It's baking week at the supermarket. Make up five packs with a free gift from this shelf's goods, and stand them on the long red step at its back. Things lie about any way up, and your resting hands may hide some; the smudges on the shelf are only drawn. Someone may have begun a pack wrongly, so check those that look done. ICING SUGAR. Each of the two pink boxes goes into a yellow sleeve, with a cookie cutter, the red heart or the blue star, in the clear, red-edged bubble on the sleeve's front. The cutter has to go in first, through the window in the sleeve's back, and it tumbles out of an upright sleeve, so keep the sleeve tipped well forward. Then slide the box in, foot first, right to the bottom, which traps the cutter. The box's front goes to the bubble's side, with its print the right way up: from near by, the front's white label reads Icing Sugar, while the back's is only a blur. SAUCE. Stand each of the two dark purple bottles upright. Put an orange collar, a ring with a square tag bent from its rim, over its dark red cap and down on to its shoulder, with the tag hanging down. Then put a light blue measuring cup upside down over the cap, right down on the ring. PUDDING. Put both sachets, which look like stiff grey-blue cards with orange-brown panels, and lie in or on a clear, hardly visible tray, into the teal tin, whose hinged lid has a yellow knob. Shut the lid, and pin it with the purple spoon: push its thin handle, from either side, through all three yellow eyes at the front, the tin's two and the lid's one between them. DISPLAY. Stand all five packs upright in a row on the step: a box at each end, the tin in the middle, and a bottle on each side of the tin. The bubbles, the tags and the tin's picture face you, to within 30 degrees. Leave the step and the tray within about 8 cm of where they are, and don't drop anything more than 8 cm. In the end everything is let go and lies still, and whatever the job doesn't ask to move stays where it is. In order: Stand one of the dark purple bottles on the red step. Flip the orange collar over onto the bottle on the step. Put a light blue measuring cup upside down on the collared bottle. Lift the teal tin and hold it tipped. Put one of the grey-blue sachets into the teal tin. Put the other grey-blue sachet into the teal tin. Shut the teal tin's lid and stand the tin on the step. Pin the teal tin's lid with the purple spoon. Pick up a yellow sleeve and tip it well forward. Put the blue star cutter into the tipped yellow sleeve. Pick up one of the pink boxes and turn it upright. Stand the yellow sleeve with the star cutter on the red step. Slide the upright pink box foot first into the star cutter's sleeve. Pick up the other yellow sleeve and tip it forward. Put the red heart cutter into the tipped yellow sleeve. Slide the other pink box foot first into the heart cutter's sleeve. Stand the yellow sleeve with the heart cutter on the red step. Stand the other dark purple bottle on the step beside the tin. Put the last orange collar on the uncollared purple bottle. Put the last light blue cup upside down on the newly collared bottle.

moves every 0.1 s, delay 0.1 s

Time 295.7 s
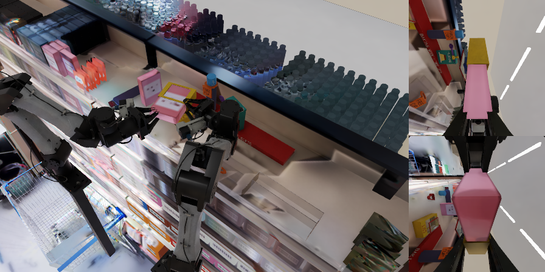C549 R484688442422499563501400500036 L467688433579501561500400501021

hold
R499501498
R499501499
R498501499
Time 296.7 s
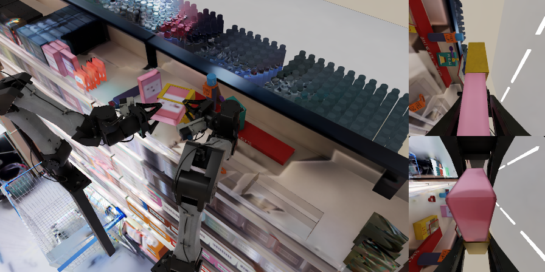C549 R483688440420499560501400500036 L467688434578501563501400501044

R502500504 L501502495
R502500504 L501502496
R502500503 L500502497
R502500503 L500502497
R501500502 L500502498
L500502498
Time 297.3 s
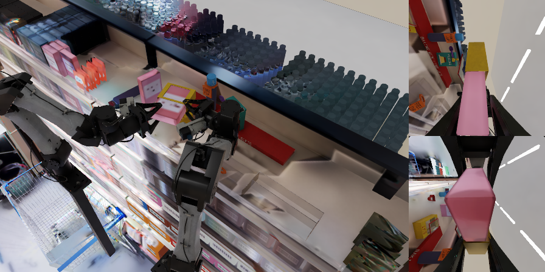C549 R484688441421499561501400500036 L467687434578501563501400501044

L500503498
L500503498
L500503499
L499503500
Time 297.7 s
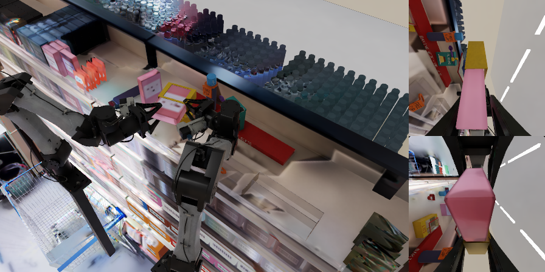C549 R484688441421499562501400500036 L467687434578501563500400501044

L499503500
L499503500
hold
hold
hold
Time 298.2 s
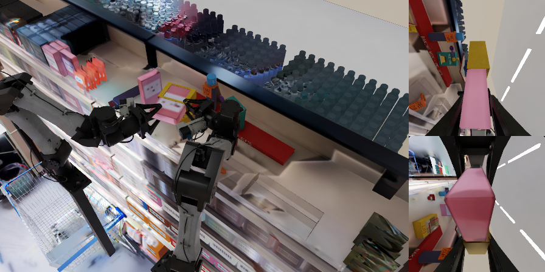C549 R484688441421499562501400500036 L467688434578501562501400501044

hold
L495499497
L490499494500499499500
L477497487500498499500
L467496484500496498500
L470495491499494498500
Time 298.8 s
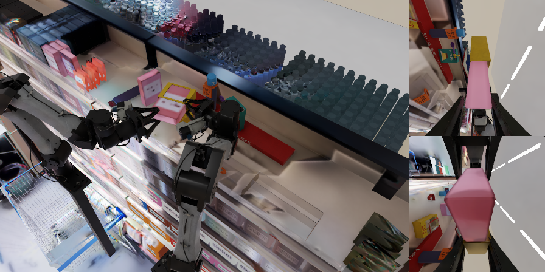C549 R484688441421499562501400500036 L461688427581500559500400501044

L470498491500493500500
L467501487500494501500
L471501490500495501500
R508497499497501503490 L481499499500494500500
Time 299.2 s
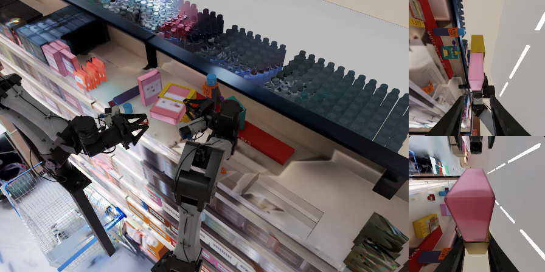C549 R484688441421499562501400500036 L453688421581500559500400501044

R515493498493502506490 L491500504500495501500
R528487498488504511490 L495502503501496501500
R540482498486506513490 L496500503500497501500
R538481498488506512490 L496500503
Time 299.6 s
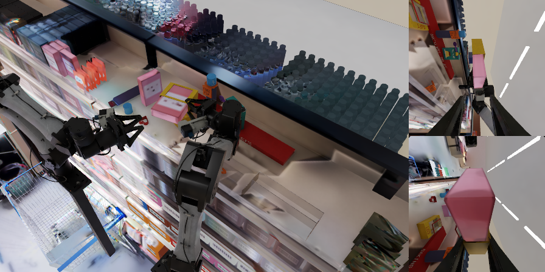C549 R491685441424499565510401510036 L452688421580501560501400500044

R539482497487506513490 L497499503
R539485496485505514490 L497498503500497499500
R533488497487504512490 L497498503500497499500
R537490497487505512490 L498498503
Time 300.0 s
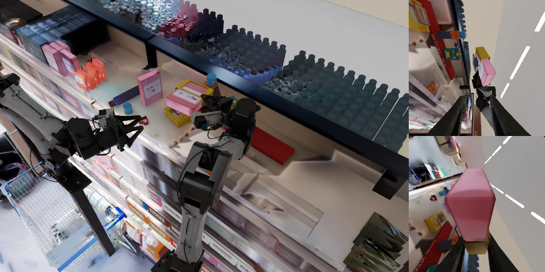C549 R501682441428499570522405521036 L452688421580501561501400500044

R539493497486505514490 L498499502
R533495497489504511490
R538500498487505512490
R541507499484506514490
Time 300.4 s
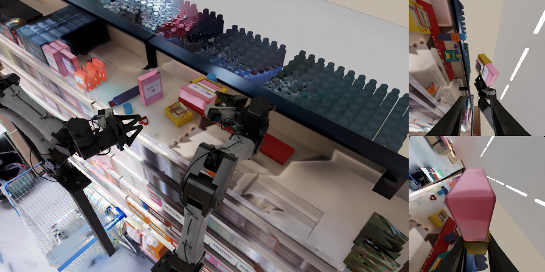C549 R510678440432499574534411530036 L451688422579501562501400500044

R534508500488505511490
R539513501488506512490
R542520502485505514490
R538523503485504513490
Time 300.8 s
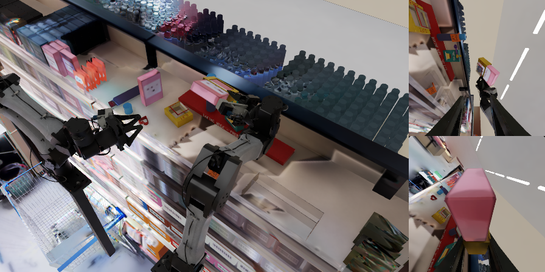C549 R522678440438501578547420539036 L451688422578501562501400500044

R542526501486505513490
R542527501486505513490
R537525501488504512490
R539528500488505512490
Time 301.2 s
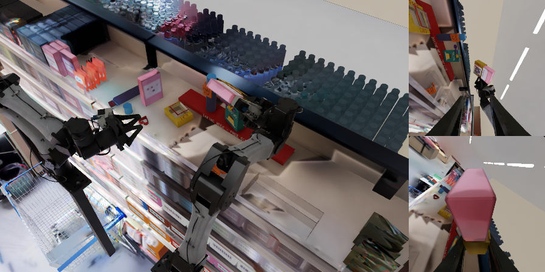C549 R533682440443505582558431545036 L451688422579501562501400500044

R540531500487505513490
R537530500488504512490
R540533499488504512490
R540536499488505512490
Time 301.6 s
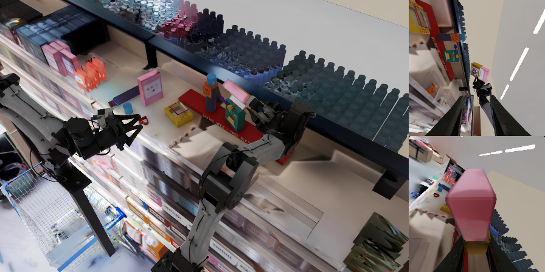C549 R541687440446509584567444549036 L451688422579501562501400500044

R539535499489504511490
R539539498489504511490
R539540498490504510490
R539541498491504509490
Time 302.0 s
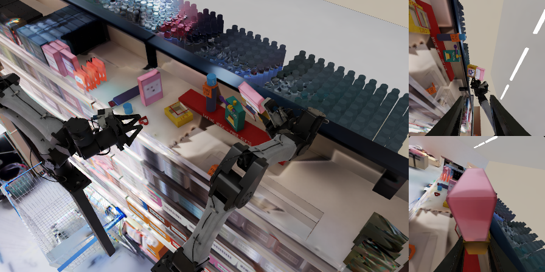C549 R554697441450515586577463551036 L451688422579501562501400500044

R539543497491505510490
R538544497491504510490
R537546496490504511490
R528536496494502508490
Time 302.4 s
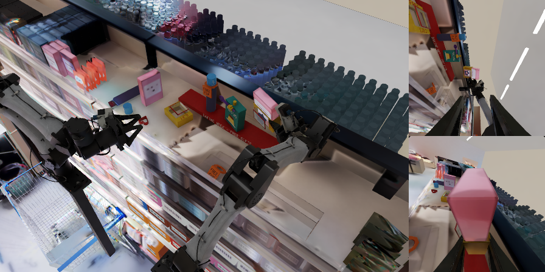C549 R564707441455521586584478550036 L451688422579501562501400500044

R526537495495502508490
R526539495494502510490
R528543495493502512490
R524540494494502510490
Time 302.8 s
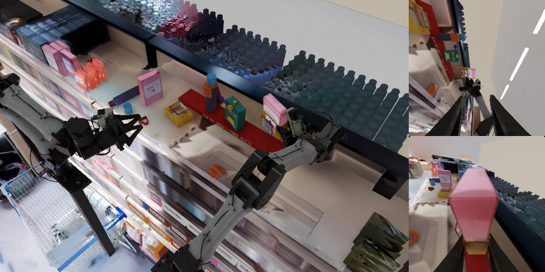C549 R571714441456525586587488548036 L451688422579501562501400500044

R518540493496501508490
R512535493498500507490
R508531494500499507490
R507530494500499507490
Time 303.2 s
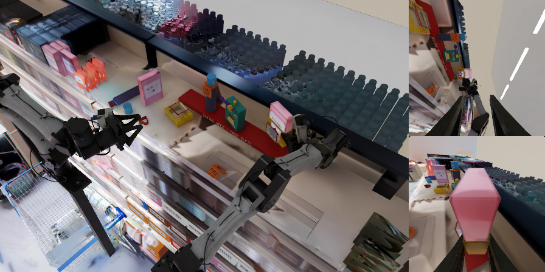C549 R575723441458529586589494546036 L451688422579501562501400500044

R506528493500499508490
R505523493500499507490
R504521493501498506490
R503520493502498505490
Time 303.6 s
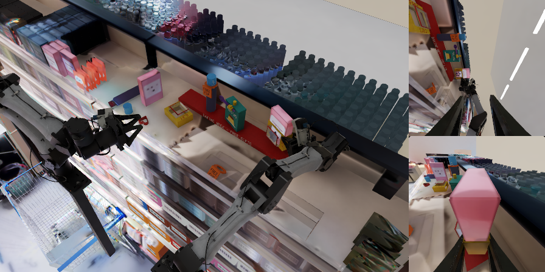C549 R576727441457530585589497545036 L451688422579501562501400500044

R503521493503498505490
R502523493503498505490
R502526493502498506490
R500527492502498507490
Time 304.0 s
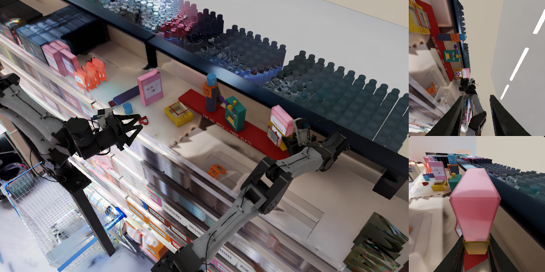C549 R577728442458530586589495545036 L451688422579501562501400500044

R500526492502498507490
R499523491501498507490
R498522490501498508490
R498522490501498508490
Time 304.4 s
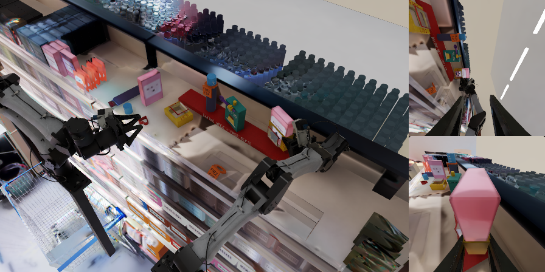C549 R577729442458529586589494545036 L451688422579501562501400500044

R498522490500498508490
R498519492501498507490
R497512494501498506490
R496503498502498503490
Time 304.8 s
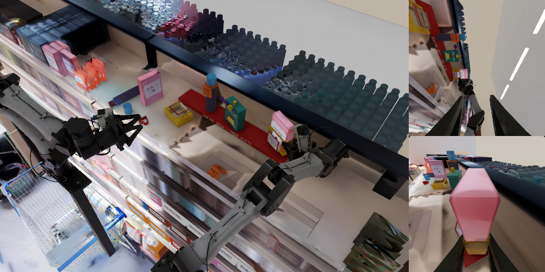C549 R577735439456528586589500545036 L451688422579501562501400500044

R497496500
R498495501
R499497501
R500498501
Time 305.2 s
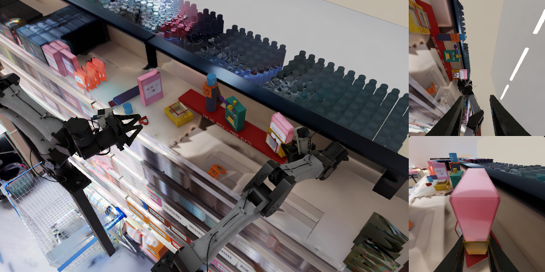C549 R577734439455525585588500547036 L451688422579501562501400500044

hold
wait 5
R500502500
R500505500
R500505499
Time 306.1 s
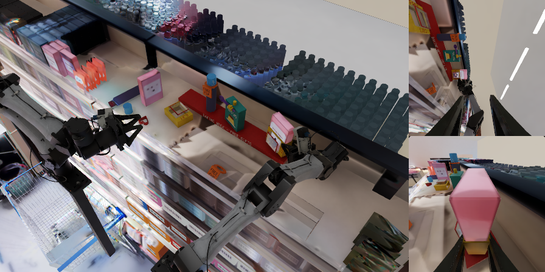C549 R577734439455525586588499547036 L451688422579501562501400500044

R500506499
R500506499
R500506499
R500506499
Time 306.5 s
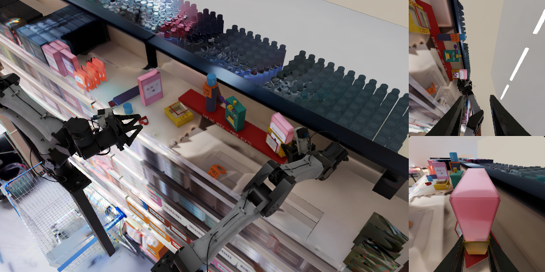C549 R577735439455525586588498547036 L451688422579501562501400500044

R500505499
R500505499
R500505500
R501504500
R501504500
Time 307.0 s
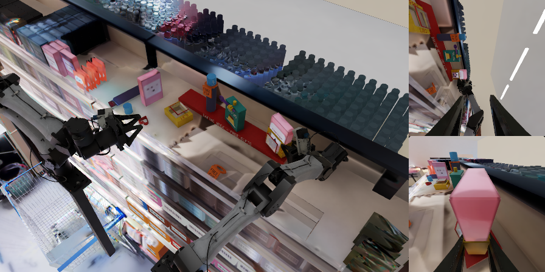C549 R577735439455525586588498547036 L451688422579501562501400500044

R501504500
R501503500
R501502500
hold
hold
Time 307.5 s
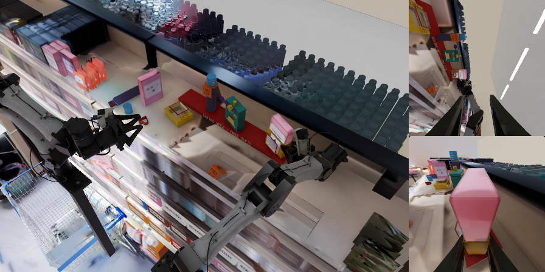C549 R576736439455525585588499547037 L451688422579501562501400500044

R501500500499500500522
R501500500499500500522
R501500500500500500519
R501503500
R501506500
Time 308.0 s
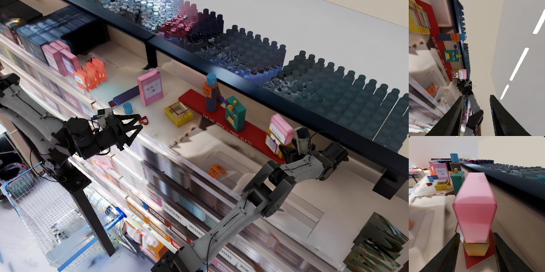C549 R576734439454524585588499548057 L451688422579501562501400500044

R501505500
R501505500
R501503500
R501502500
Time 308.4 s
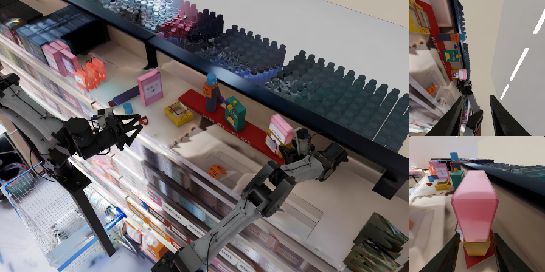C549 R576735439454525585588500548057 L451688422579501562501400500044

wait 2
R505494495501500497500 L506501506501506503500
R508488491504499495500 L512501512502511507500
R513479482504499495500 L517504520503515512500
R517474474504499496500 L522505521503519514500
